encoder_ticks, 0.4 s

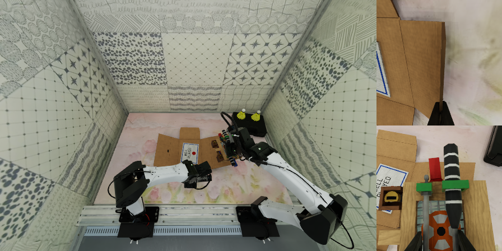R joints 30 68 63 -48 11 14, 293 -173 207, 60 13 -79, 22 -98 0, 38. L joints -65 97 62 -49 -15 26, 170 40 49, 26 1 -97, -97 0 -26, 2. Camera -94 53 859, 63 0 -77, 0 -100 0
2393,2821,2770,1506,2174,2207,38,1304,3151,2753,1494,1876,2342,2

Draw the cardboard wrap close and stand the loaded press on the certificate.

2393,2821,2763,1506,2171,2204,26,1301,3152,2766,1481,1880,2337,0
